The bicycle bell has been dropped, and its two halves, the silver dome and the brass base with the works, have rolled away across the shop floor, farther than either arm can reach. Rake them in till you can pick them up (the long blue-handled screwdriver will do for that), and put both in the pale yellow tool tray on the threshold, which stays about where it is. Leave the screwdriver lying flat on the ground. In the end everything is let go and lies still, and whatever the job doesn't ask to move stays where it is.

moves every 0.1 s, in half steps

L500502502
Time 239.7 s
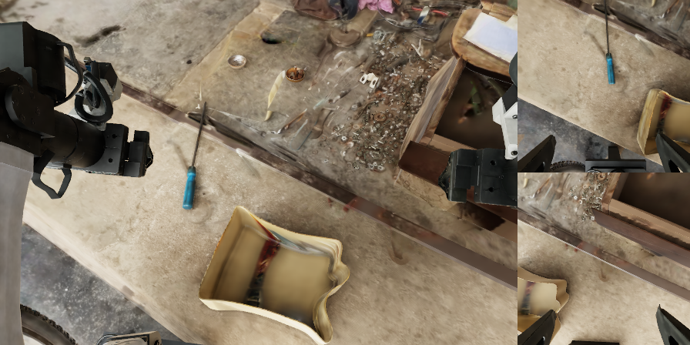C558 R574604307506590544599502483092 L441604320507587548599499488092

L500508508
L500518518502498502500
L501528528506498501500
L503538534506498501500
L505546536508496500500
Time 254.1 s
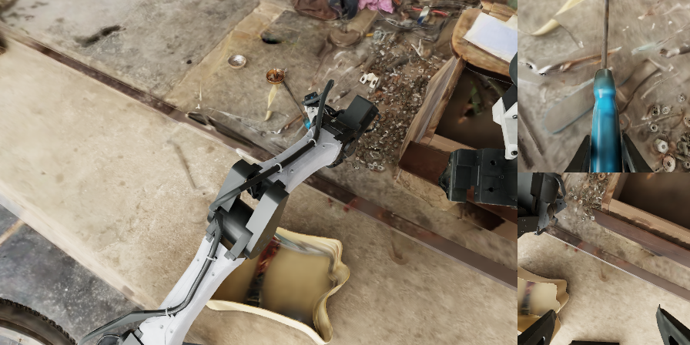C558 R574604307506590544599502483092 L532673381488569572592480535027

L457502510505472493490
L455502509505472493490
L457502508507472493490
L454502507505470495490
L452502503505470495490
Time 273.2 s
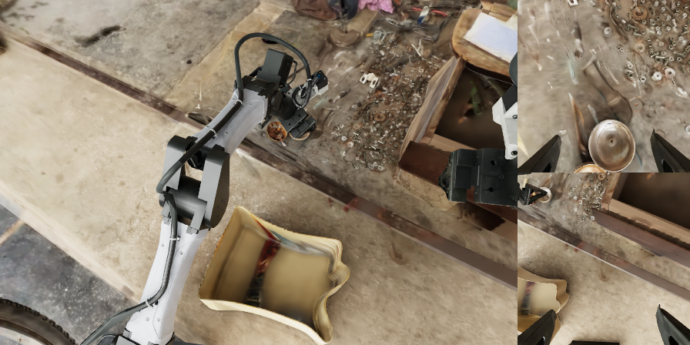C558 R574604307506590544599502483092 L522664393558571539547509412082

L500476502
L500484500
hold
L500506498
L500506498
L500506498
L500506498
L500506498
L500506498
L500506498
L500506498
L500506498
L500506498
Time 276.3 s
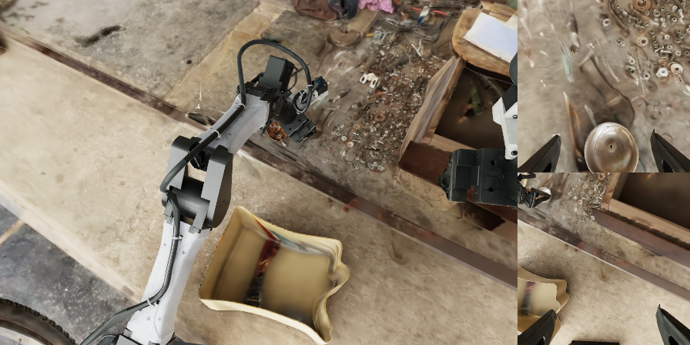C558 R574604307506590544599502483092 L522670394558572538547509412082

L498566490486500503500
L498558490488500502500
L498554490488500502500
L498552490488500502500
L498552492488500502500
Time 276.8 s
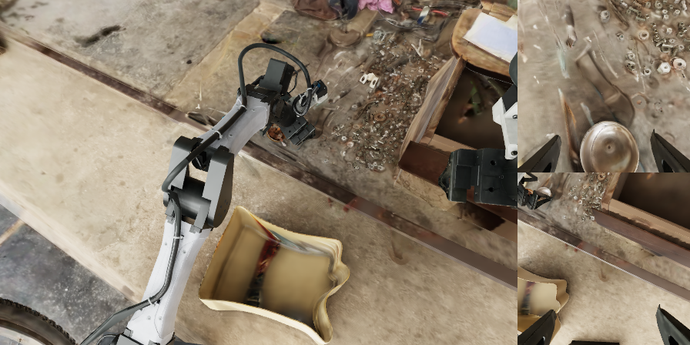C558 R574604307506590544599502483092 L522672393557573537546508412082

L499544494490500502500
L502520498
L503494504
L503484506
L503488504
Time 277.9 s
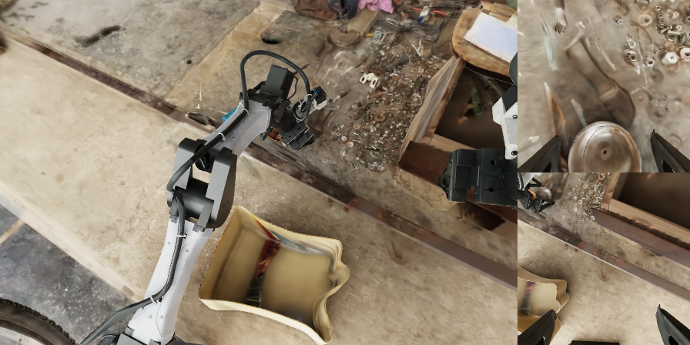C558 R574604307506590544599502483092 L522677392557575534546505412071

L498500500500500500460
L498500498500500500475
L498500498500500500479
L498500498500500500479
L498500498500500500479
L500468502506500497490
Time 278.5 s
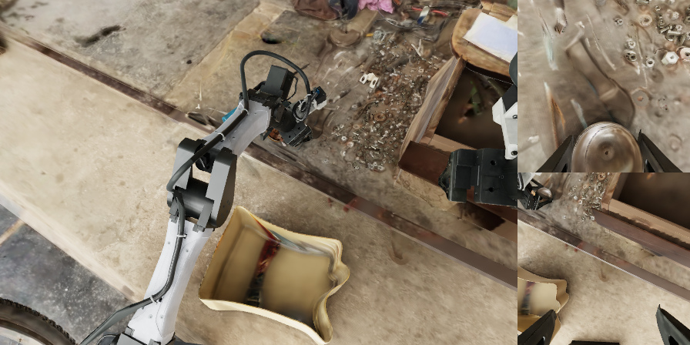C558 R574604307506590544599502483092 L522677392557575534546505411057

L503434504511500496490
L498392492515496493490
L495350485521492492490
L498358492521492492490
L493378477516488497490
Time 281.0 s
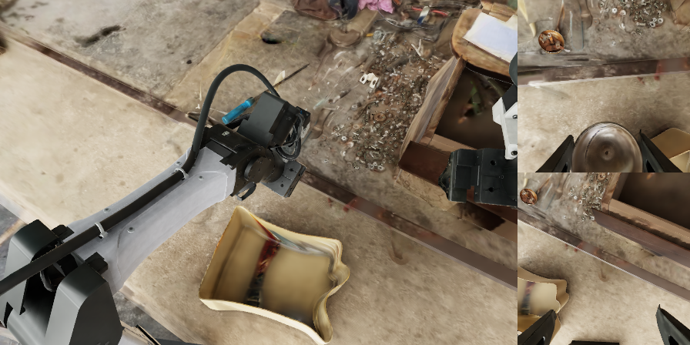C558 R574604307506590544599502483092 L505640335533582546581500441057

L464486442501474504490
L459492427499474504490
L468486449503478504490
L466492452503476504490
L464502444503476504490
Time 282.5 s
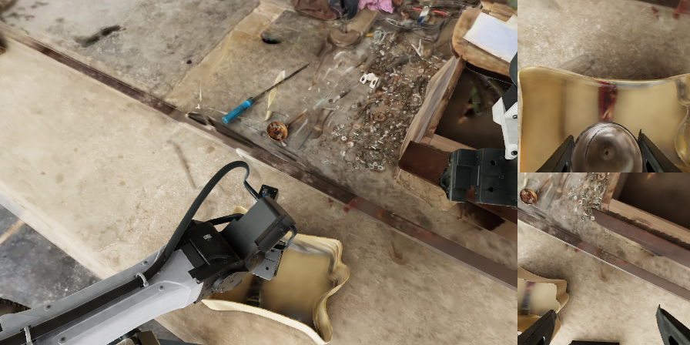C558 R574604307506590544599502483092 L494657302523586546593495463057

L487566505506494509490
L484568503504496509490
L487566507505496507490
L485564505504496509490
L482560503502496512490
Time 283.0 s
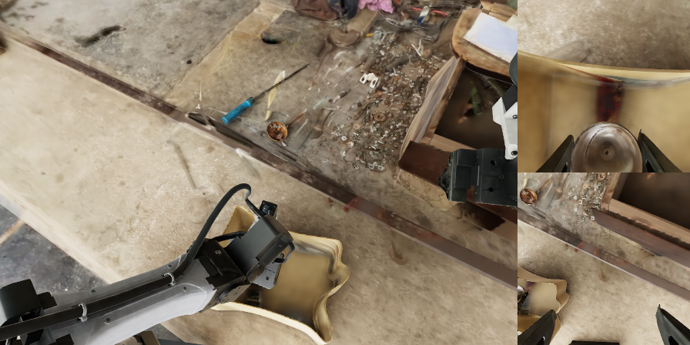C558 R574604307506590544599502483092 L494671302522586546593495464057

L485536505504496509490
L487516507504496509490
L487504509505496507514
L490502510507496507511
L490502510507496507508
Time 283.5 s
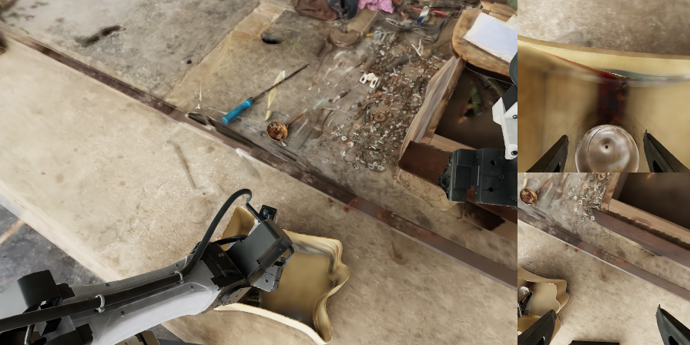C558 R574604307506590544599502483092 L494674302521586545593496464068

L489502508505496507500
L489504504504496507500
L493502504
L496472501
L498442500
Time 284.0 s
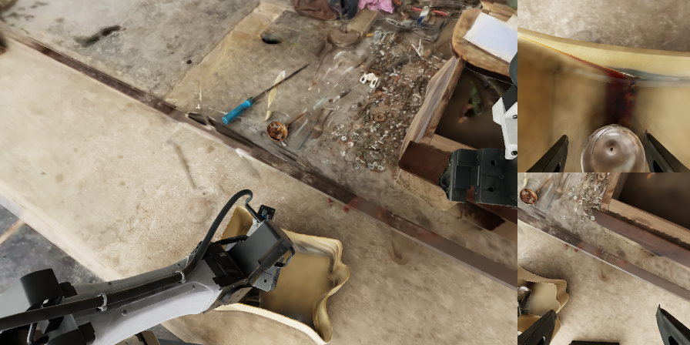C558 R574604307506590544599502483092 L491674301515588546594502465068

L505404505
L522374516510500488500
L527350525511502486522
L525340524509502486522
L530350541508502488511
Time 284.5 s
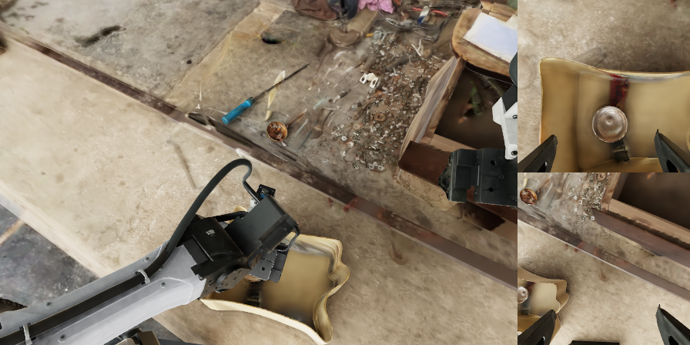C558 R574604307506590544599502483092 L491651302514588545594503466089

L534362557508502488500
L525412546506502491500
L515458526503504493500
L505484507499506496500
L505486505499506496500
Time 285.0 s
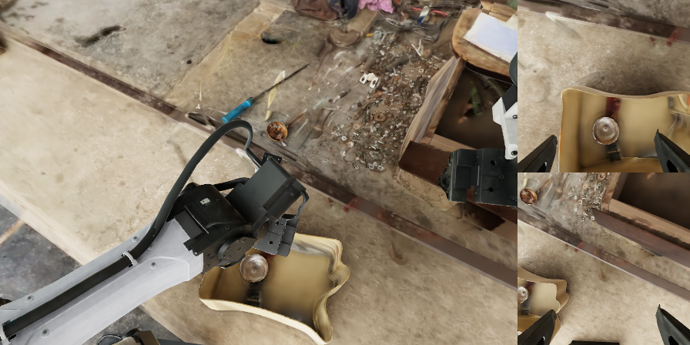C558 R574604307506590544599502483092 L495639308516586549594501467089

L507484505499504496500
L507484503497504496500
L507486503
L505492503
L502496500
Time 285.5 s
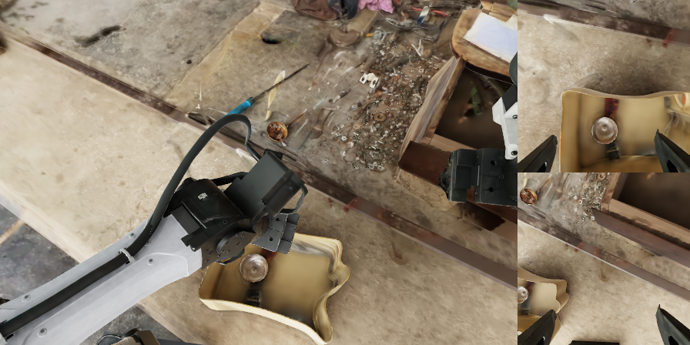C558 R574604307506590544599502483092 L495638308518586548594500465089

L502498500
hold
hold
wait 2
L503498506
L510494518502498500500
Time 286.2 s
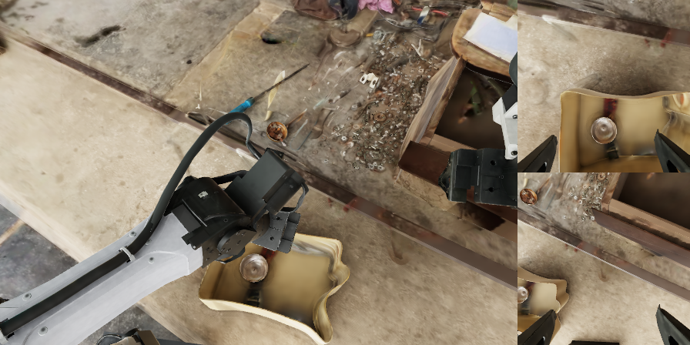C558 R574604307506590544599502483092 L496637309518586547594499465089

L520490541502496498500
L531486565502494498500
L544484587504492497500
L551486606506492497500
L551494625505490495500
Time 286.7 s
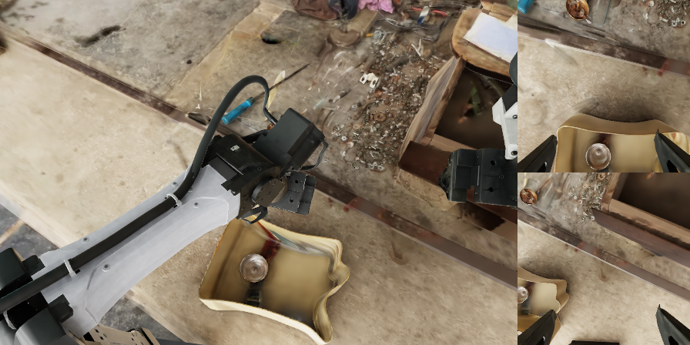C558 R574604307506590544599502483092 L504635326516585549596499471089

L548506639505490495500
L542520651504490497500
L537534656504490497500
L527546658504490497500
L516558654506490497500
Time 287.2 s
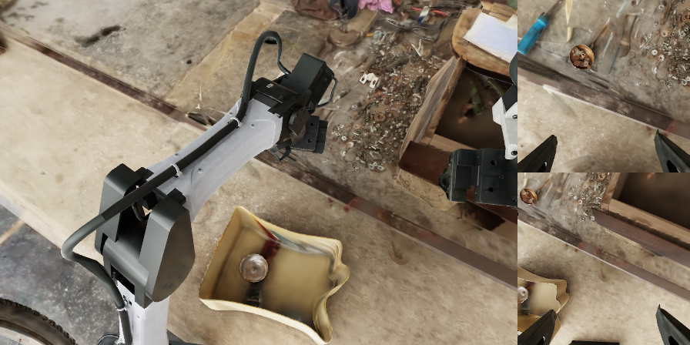C558 R574604307506590544599502483092 L512641359513584553598497480089

L504568646506490497500
L496574633504490497500
L487576619504492497500
L483572601504494497500
L483564581504496499500
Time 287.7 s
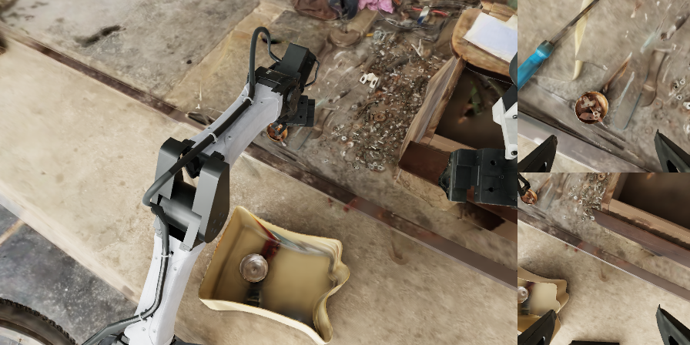C558 R574604307506590544599502483092 L509656386510582556599496488089

L487552560502498500500
L495534538
L502518518
L503510506
L504508499
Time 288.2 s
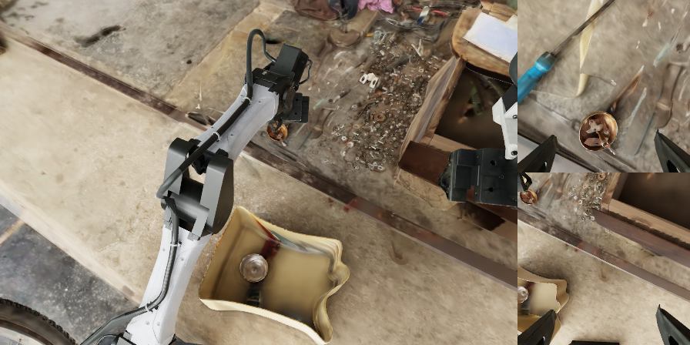C558 R574604307506590544599502483092 L507661392509581558599496489089

L502510500
L502510500
L502510500
L502510500
L502510500
L502508500
L502504500
hold
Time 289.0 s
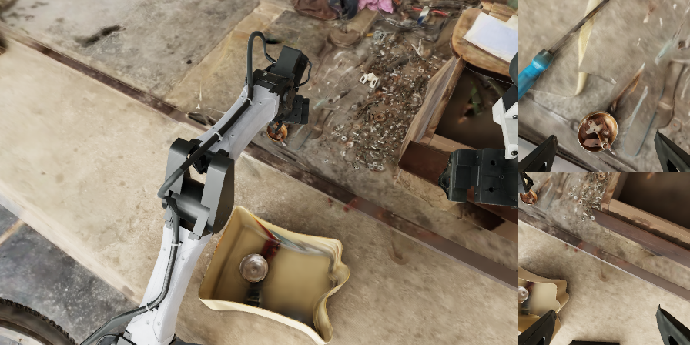C558 R574604307506590544599502483092 L507662392509582557599496489089

hold
hold
L498520500498498500500
L496542501496498503500
L493558497493498504500
L488568492489498506500
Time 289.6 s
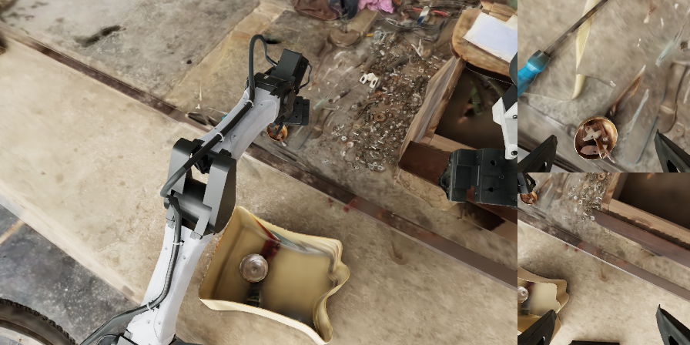C558 R574604307506590544599502483092 L508665393509581557599496489089

L487566488489500506500
L488558490491500506500
L487548488491498506500
L487544488491498504500
L487540488491498504500
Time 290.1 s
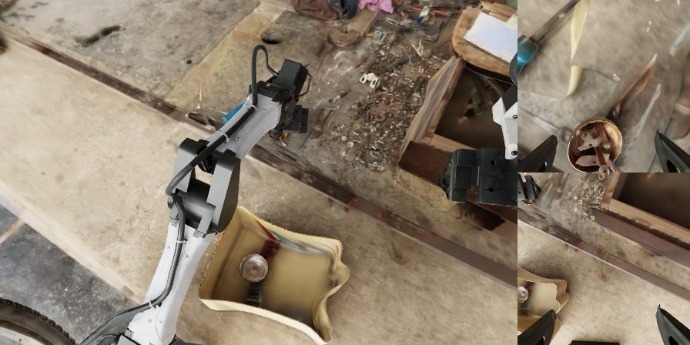C558 R574604307506590544599502483092 L508672393508583555599498489089

L487540488491498504500
L486540489491498504500
L486538491491498504500
L486532491493498504500
L488524492494498503500
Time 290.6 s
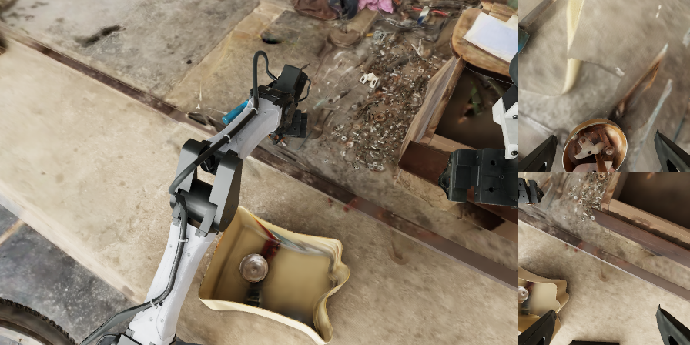C558 R574604307506590544599502483092 L507676392507585553599498489089

L490516492
L490516492
L488514492
L488514492
L491512494
L493504497
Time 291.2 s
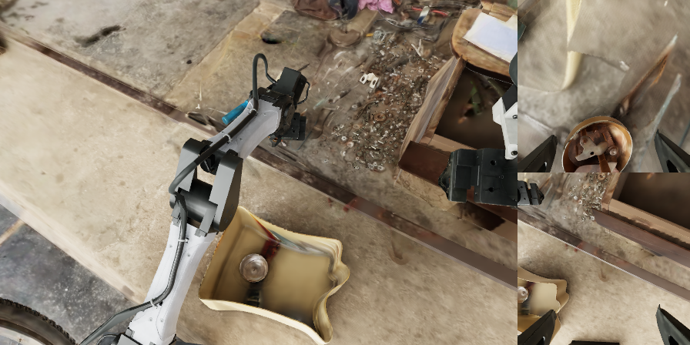C558 R574604307506590544599502483092 L507678391506586551599499489089

L496500499
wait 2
L500492502
L500492502
L501492504
L500492502
L500492502
L500492502
L500492502
L500492502
L500492502
L498492502
L500492502
L500492502
L500492502
L500494502
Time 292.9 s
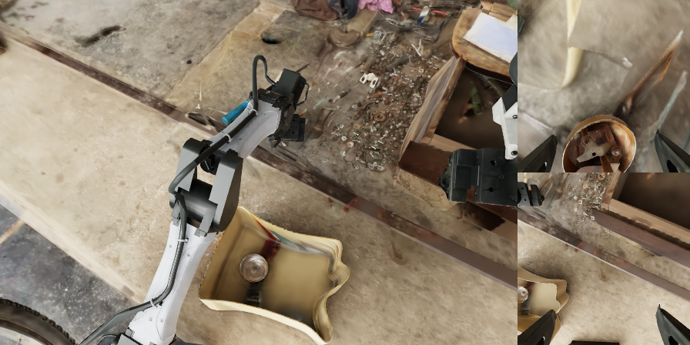C558 R574604307506590544599502483092 L506679391506586550599500489089

L500492502502500500460
L500494502502500500460
L500494502500500500467
L500494502500500500480
L500494502500500500480
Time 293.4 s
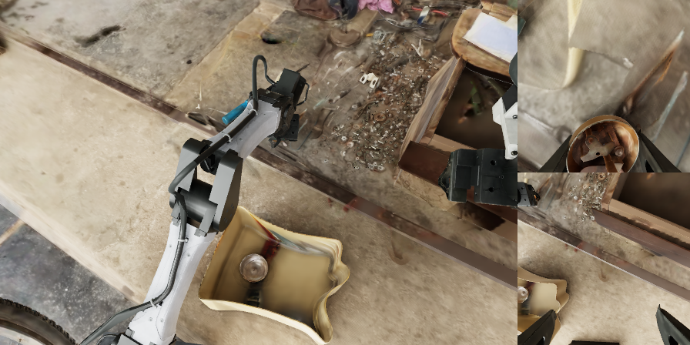C558 R574604307506590544599502483092 L506679391506586550599500489056

L500494502502500500480
L503462506507500496490
L505428507513500493490
L510396480515504493490
L512376449515506493490
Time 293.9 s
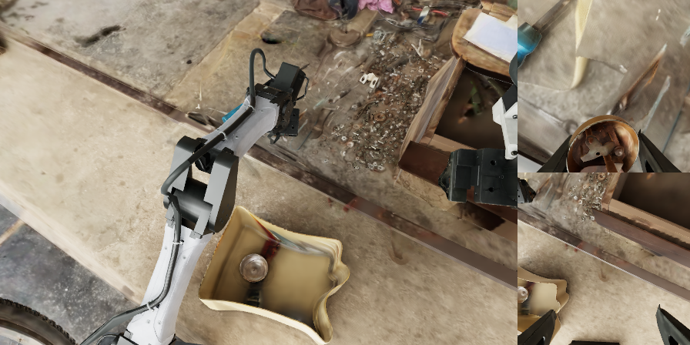C558 R574604307506590544599502483092 L505670390507584554599498489056

L514396424509508494490
L516430415504508497490
L520466406498510500490
L518496427494508503490
L514494428494506503490
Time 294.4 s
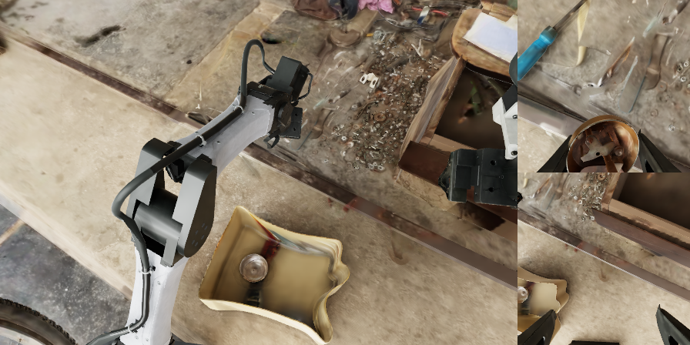C558 R574604307506590544599502483092 L506656376511582556599497485056

L512486424496506501490
L513474412498506500490
L515472432500506500490
L515472432500506500490
L509482423496506503490
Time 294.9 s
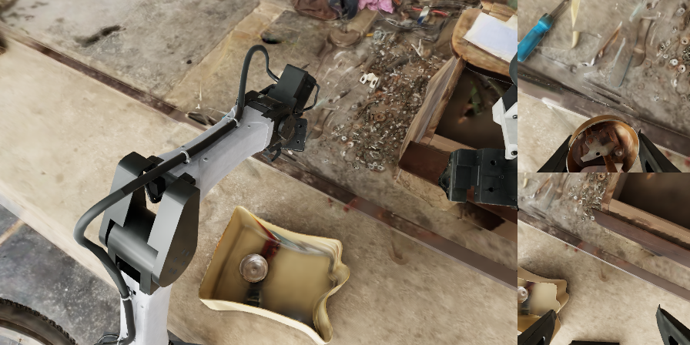C558 R574604307506590544599502483092 L507649362513582555598497481056

L509484409494506503490
L510486427496506501490
L510484427496504501490
L507488421494504503490
L508486407494506503490
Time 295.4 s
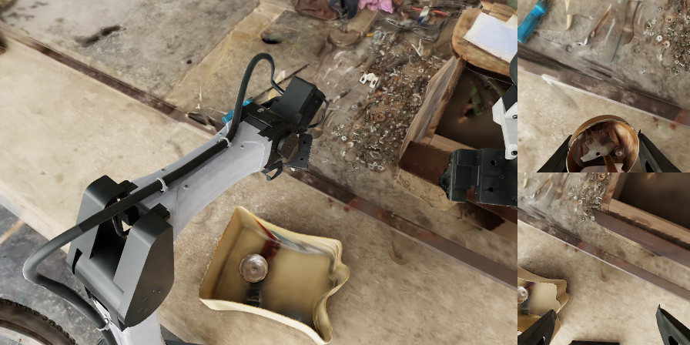C558 R574604307506590544599502483092 L509644348515583553597498477056

L508488427496506503490
L506488427
L503492424496504503490
L505494409493506505490
L505494430494504503490
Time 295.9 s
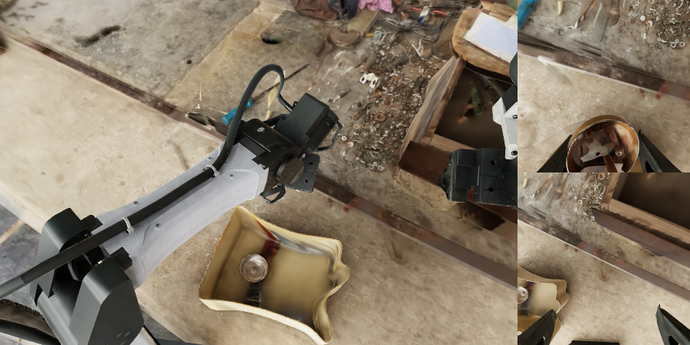C558 R574604307506590544599502483092 L510637333517584552596498472056

L505502430496504503490
L503516420497502505490
L503522404495504505490
L502518426495502505490
L501522431497500505490
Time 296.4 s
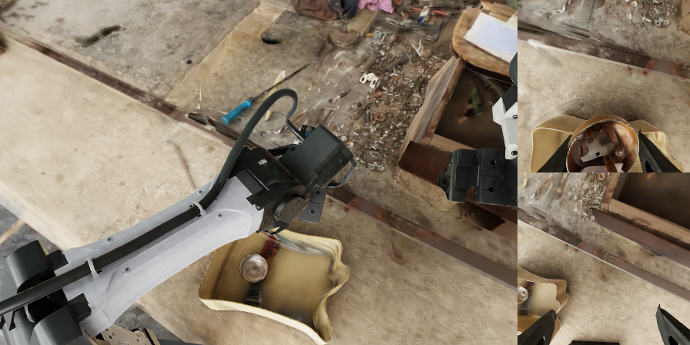C558 R574604307506590544599502483092 L511636319519584550595498468056

L499532425497500505490
L500538408495502505490
L498530429
L498540437497500505490
L496556436497500507490
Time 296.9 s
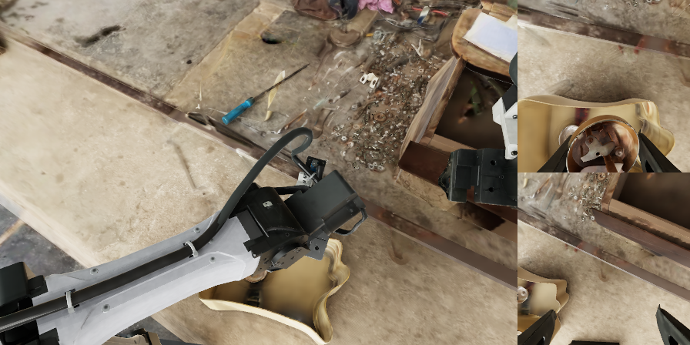C558 R574604307506590544599502483092 L513640304520585549594498465056

L497562435497500507490
L497574454
L495584474
L489582484499496506490
L487588486498498509490
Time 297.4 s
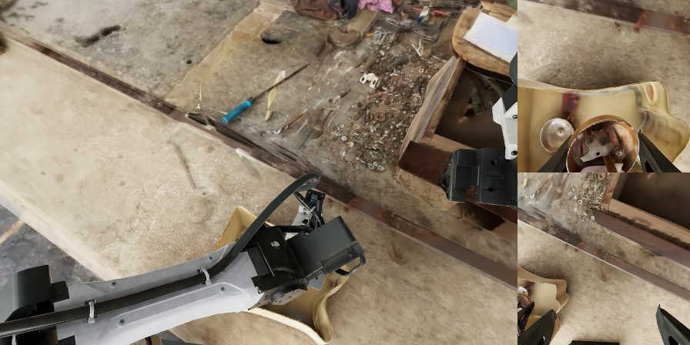C558 R574604307506590544599502483092 L513652298521585549594497465056

L492598489500500508490
L487598488496500511490
L481602485495500515490
L485598487496502513490
L485594487496502513490
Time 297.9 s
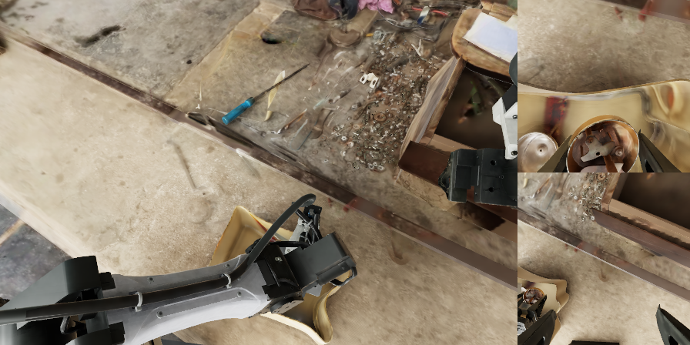C558 R574604307506590544599502483092 L514664298523583550594495466056

L478590484495502515490
L481566485496502513490
L483548485496502513490
L485536487496502511514
L485532487496502511512
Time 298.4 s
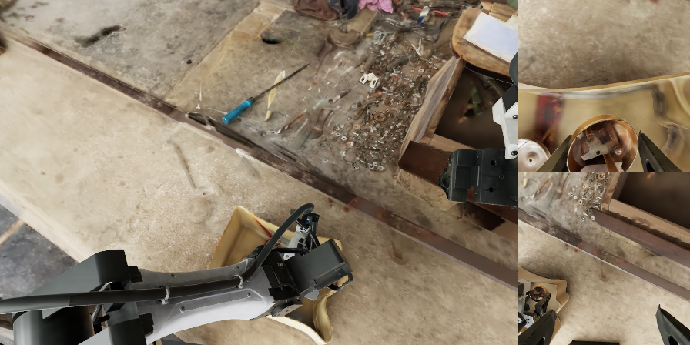C558 R574604307506590544599502483092 L514671298521584549594496466062

L485532487496502511509
L485532487496502511500
L485528487498502509500
L490518492499500506500
L495486497
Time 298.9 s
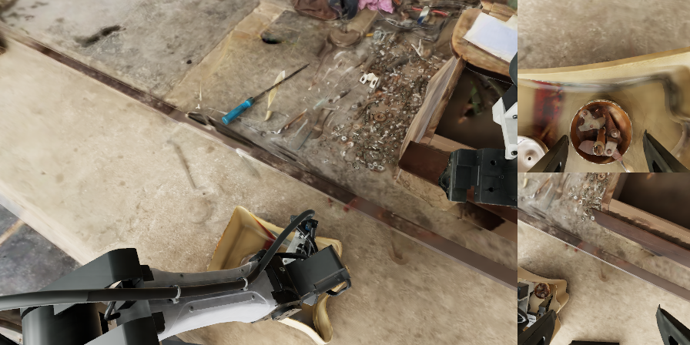C558 R574604307506590544599502483092 L512675296518586548594500465067

L500458500
L507428503
L524394509504500487500
L529372513507500482500
L527366511505500485500
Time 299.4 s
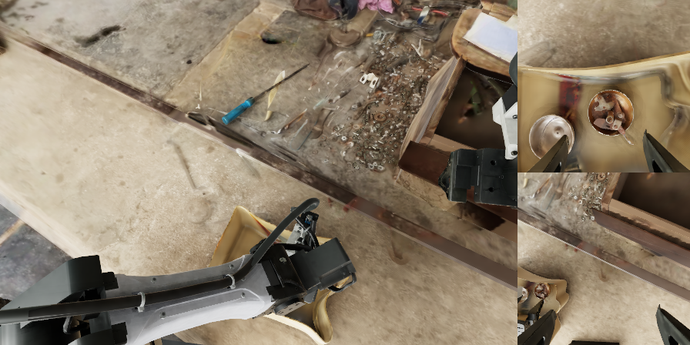C558 R574604307506590544599502483092 L509663295513588546593505465067

L522364518506500487500
L521360524505500485500
L518372539505500485500
L512384551506500487500
L508420539502502489500
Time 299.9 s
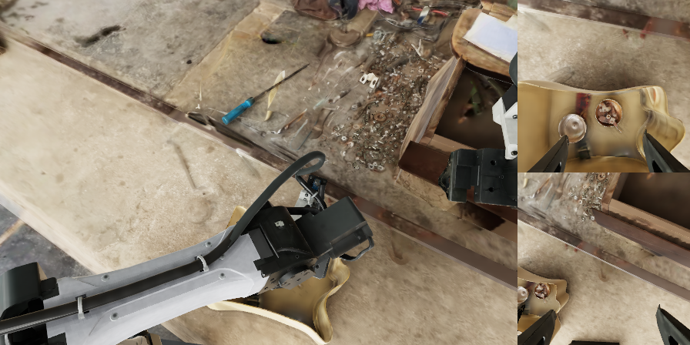C558 R574604307506590544599502483092 L511642301515586549594503467067

L508454519500504492500
L505478505499506494500
L504482501497506496500
L504482501497504494500
L505482503497504494500
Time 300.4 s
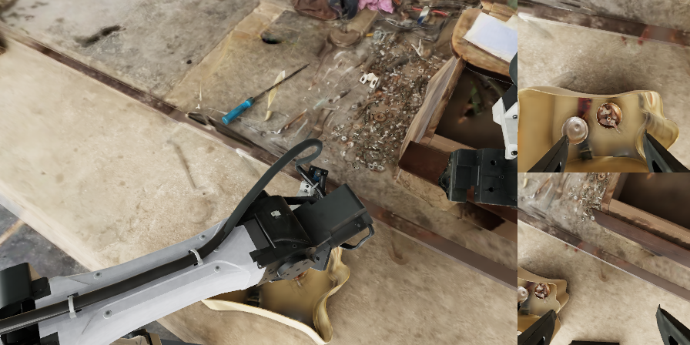C558 R574604307506590544599502483092 L512640302516586548594502466067

L505482503499502494500
L504486501
L502490500
L500492500
L498494500
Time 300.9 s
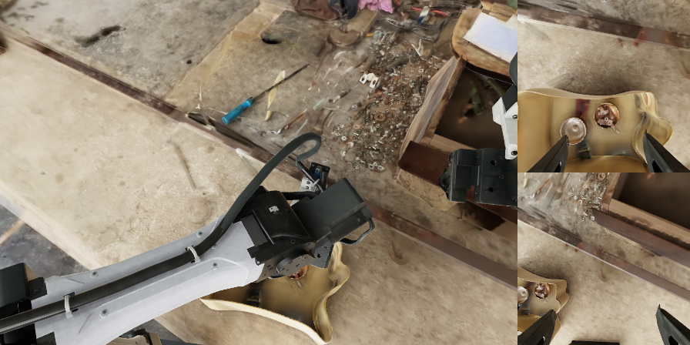C558 R574604307506590544599502483092 L512638302518586547594500465067

L498494500
L498496500
hold
hold
hold
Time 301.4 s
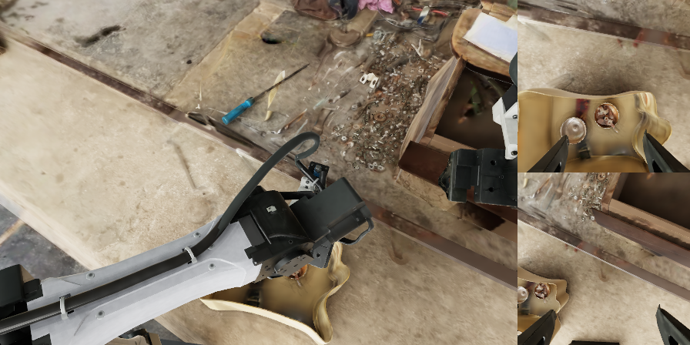C558 R574604307506590544599502483092 L512638302518586548594500465067

hold
hold
hold
hold
hold
